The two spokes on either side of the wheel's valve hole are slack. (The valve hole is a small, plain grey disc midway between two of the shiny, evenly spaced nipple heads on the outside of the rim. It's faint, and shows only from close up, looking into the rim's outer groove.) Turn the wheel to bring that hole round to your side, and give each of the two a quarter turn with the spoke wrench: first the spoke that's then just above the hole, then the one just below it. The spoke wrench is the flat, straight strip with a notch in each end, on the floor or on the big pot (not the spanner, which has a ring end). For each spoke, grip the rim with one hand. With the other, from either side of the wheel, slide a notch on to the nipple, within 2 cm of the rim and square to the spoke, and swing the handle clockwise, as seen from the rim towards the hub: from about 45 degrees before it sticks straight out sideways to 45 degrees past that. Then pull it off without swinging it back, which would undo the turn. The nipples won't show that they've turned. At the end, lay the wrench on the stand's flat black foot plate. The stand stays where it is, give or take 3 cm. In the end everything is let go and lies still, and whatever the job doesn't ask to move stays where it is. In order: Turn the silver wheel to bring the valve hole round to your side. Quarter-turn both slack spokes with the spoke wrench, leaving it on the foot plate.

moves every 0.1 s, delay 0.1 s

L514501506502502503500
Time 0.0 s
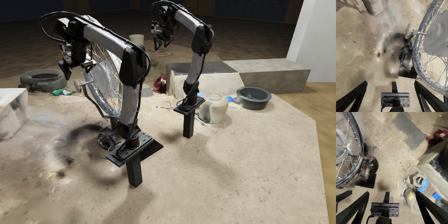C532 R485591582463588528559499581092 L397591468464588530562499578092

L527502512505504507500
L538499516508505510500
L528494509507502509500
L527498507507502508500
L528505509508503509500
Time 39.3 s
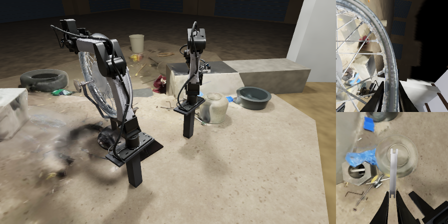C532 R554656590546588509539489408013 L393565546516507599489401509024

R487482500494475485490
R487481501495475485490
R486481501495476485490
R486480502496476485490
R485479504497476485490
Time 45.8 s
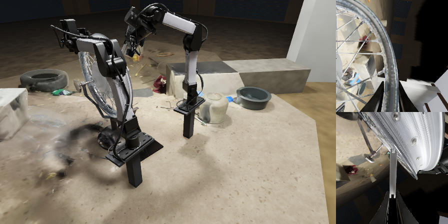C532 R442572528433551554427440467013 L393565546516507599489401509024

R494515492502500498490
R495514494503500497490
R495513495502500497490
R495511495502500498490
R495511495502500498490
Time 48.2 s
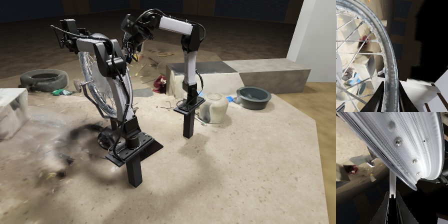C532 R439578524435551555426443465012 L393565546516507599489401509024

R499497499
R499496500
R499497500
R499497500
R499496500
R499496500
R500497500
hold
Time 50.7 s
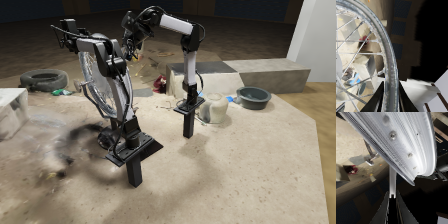C532 R440574524434551555427441466012 L393565546516507599489401509024

R499505498
R499505498
R498505499
R499505499
R499505499
R499505499
R499504499
R500503499
R500501500
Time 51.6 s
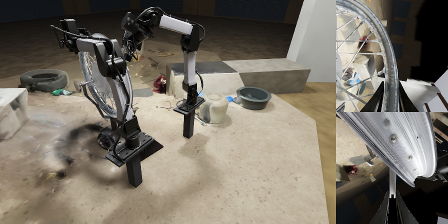C532 R439575524434551555426442466012 L393565546516507599489401509024

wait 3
R499501499
R498502498
R498504497
R498505496
R498505497
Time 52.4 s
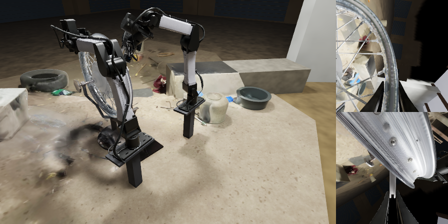C532 R439576523434551555426442465012 L393565546516507599489401509024

R498504497
R499504498
R499503498
R499503498
R499502498
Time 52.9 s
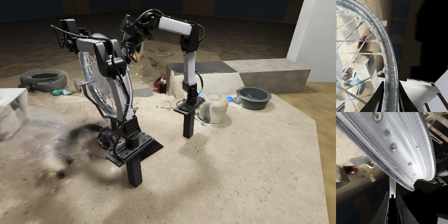C532 R438577522434551555426442465012 L393565546516507599489401509024

R499502499
hold
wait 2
R503504501496502505490
R506508501492504510490
R511510502488505513490
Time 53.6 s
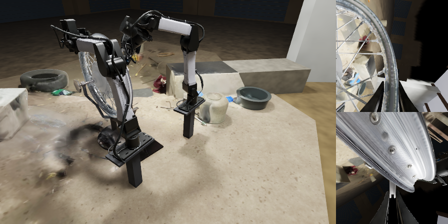C532 R438578522433549556428439467013 L393565546516507599489401509024

R512511500486506514490
R512512500485506514490
R511512499485506515490
R511513499484505515490
R510513498484505514490
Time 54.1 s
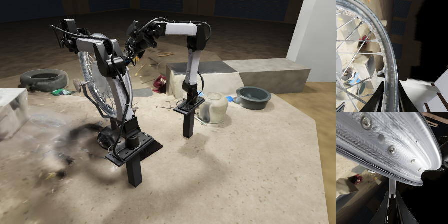C532 R441582524428542556441421484013 L393565546516507599489401509024

R509513497484505514490
R509513496484505514490
R508514496484504515490
R507514495484504515490
R506514494484504514490
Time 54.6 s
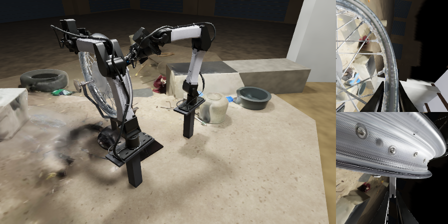C532 R444587524425535556460409503013 L393565546516507599489401509024

R505513493485504514490
R505514493484504515490
R504514492484503515490
R503513492484503515490
R502512492484503515490
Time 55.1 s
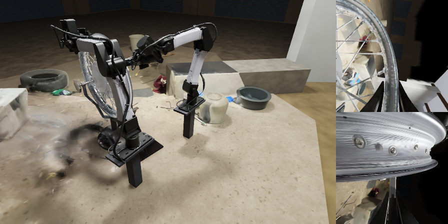C532 R446592523423527558481404521013 L393565546516507599489401509024

R502512491484503515490
R501512490484503515490
R500511489484503515490
R499511488484503516490
R498511488485503516490
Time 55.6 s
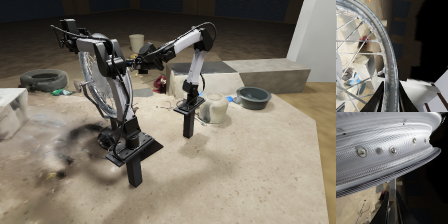C532 R447598521423521560504407537013 L393565546516507599489401509024

R497511488485503516490
R496509488485503515490
R496507488487502513490
R496506489488501512490
R496505489488501511490
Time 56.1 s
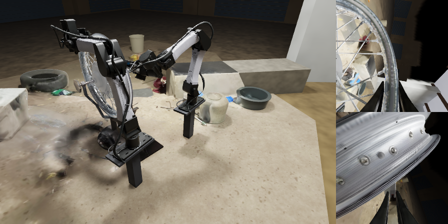C532 R446602519424515564525417549013 L393565546516507599489401509024

R496504489489501511490
R495504488489501511490
R496501491491500508490
R497499493494498505490
R497497494496498503490
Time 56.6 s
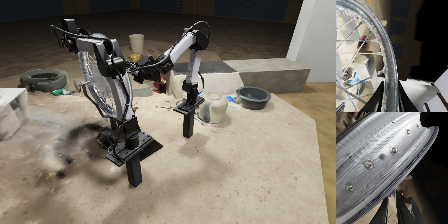C532 R445605517425512566537426556013 L393565546516507599489401509024

R498497495497498502490
R498496495497498501490
R498496495497498501490
R498496496498498501490
R497495496
